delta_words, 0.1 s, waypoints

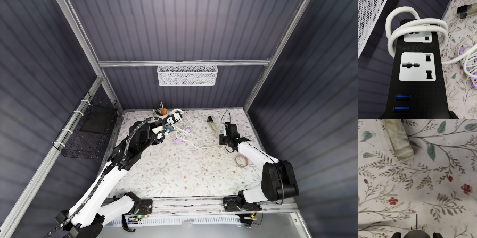R 309 809 473, 3 80 59, 100 0 -5, 28. L -92 542 388, 39 40 83, 43 72 -55, 49. Camera 912, 0 78 63, 100 1 0

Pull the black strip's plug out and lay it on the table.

R left 1 down 50 away 11 tipaway 3 cw 1 close 28 L right 8 up 16 near 7 tipnear 2 cw 7 tipright 2 close 10
